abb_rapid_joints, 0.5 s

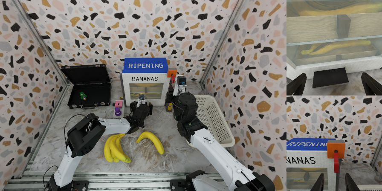R joints 20 68 48 18 18 0, 395 -222 329, 100 2 -3, 2 -100 1, 37. L joints -50 130 82 24 -40 -16, 455 -67 97, 94 -12 -31, -12 -99 1, 95. Camera -60 -57 795, 64 -2 -77, -1 -100 1
T_ROB_R: MoveAbsJ [19.7,67.8,48.0,17.6,18.3,0.2], vmax, fine, tool0;
T_ROB_R: g_MoveTo 36.6;
T_ROB_L: MoveAbsJ [-49.8,130.1,81.5,24.1,-40.5,-16.2], vmax, fine, tool0;
T_ROB_L: g_MoveTo 94.5;

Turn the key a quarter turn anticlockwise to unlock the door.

T_ROB_R: MoveAbsJ [19.5,67.7,48.0,17.7,17.9,0.2], vmax, fine, tool0;
T_ROB_R: g_MoveTo 35.7;
T_ROB_L: MoveAbsJ [-49.7,130.3,80.6,23.7,-41.5,-16.4], vmax, fine, tool0;
T_ROB_L: g_MoveTo 94.8;
